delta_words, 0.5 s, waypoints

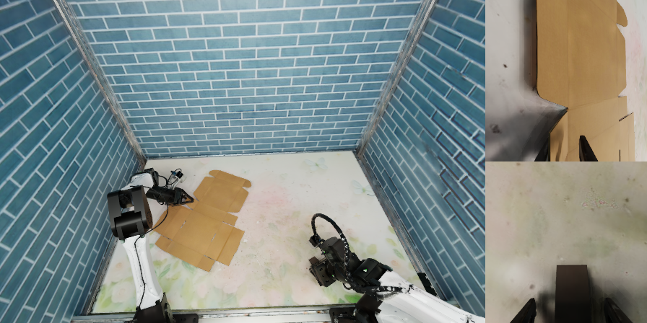R 242 839 284, -22 88 41, 88 1 47, 60. L -262 828 563, 76 64 15, 65 -70 -29, 24. Camera 857, -2 72 69, 100 3 0

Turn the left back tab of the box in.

R away 1 tipaway 0 close 40 L left 2 up 1 away 2 cw 1 close 24
